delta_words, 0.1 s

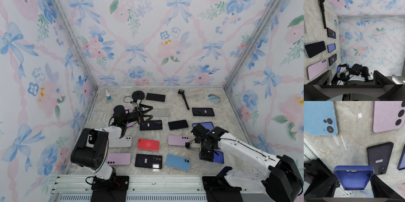R 306 806 260, 15 99 4, 23 -7 97, 70. L -6 665 448, 96 -1 27, 0 -100 -3, 91. Camera 885, 0 78 63, 100 0 0

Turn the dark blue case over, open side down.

R left 48 up 17 away 34 tipaway 3 cw 18 tipleft 13 close 40 L down 8 near 6 tipnear 2 cw 3 open 1
